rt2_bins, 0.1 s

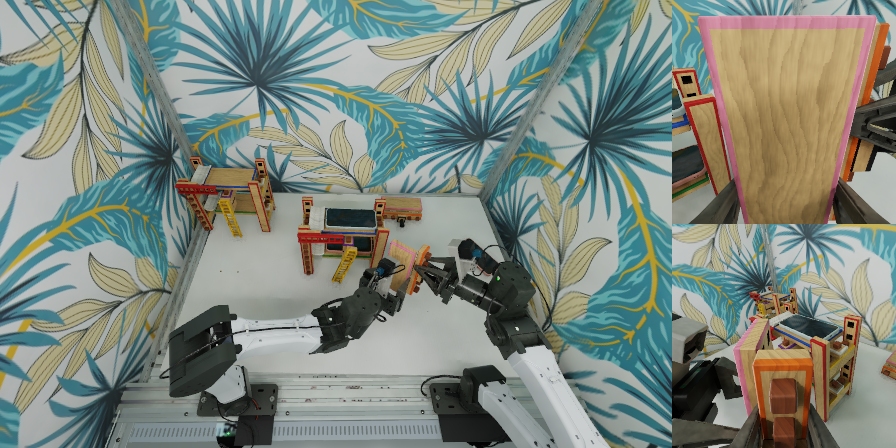R 242 -159 293, 61 78 -11, 76 -62 -16, 31. L 239 -99 245, 75 -64 -15, -63 -77 11, 63. Camera -114 65 896, 62 -2 -78, -1 -100 2

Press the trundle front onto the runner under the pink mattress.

0 128 128 128 128 128 128 255 128 128 128 128 128 128 194
